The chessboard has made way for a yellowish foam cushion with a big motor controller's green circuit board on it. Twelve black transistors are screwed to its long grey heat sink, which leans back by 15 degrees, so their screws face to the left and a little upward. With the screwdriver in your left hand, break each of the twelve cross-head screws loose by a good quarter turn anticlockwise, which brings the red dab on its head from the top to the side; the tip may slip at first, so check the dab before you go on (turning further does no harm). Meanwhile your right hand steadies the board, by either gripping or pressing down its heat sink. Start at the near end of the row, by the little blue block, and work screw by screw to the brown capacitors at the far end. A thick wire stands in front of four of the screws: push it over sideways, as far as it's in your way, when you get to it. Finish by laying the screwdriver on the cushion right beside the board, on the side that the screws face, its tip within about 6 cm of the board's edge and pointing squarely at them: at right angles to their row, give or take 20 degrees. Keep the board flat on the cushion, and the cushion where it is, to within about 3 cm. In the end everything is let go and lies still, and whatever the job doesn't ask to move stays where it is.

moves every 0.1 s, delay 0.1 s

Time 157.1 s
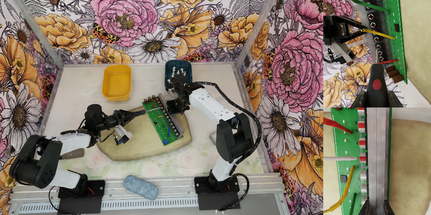C561 R513707356467594511587526543016 L472700349586526544467594509026

R495517492495498498490
R495517492494499498490
R495517492494499498490
R495517492495498498490
R495517492495499498490 L501501502501502501490
R495517492495499498490 L504501504500501500490
R495517492495499498490 L504501503
R495517492494498498490 L504501503
R495517492494498498490 L504501503
R495517492495498498490 L504500503
R495517492495499498490 L503501503
R495517492494499498490 L503500504
R495517492495499498490 L502498504
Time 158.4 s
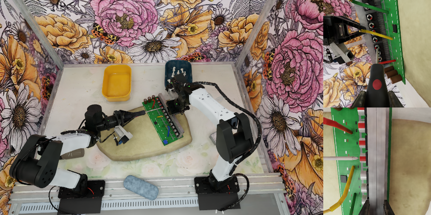C561 R513707356467594511587526543016 L472701349586527544467594508026

R495517492495499498490 L502496502
R495517491494498498490 L501497501
R495517492494498498490
R495517492495498498490
R495517492495499498490
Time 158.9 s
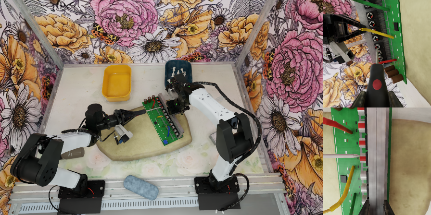C561 R513707356467594511587526543016 L472700350586526544467594509026

R495517492494499498490
R495517492494498498490 L499501497501501501490
R495517492495498498490 L498501494500501499490
R495517492495499498490 L497501494
R495517492495499498490 L497503494
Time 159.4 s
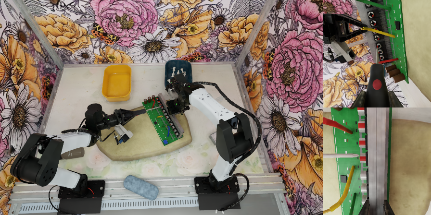C561 R513707356467594511587526543016 L472699350586525544467594510026

R495518492494498498490 L498504493
R495517492494498498490 L498504494
R495517492495499498490 L498504494
R495517492495499498490 L498505494
R495517492495498498490 L498503495
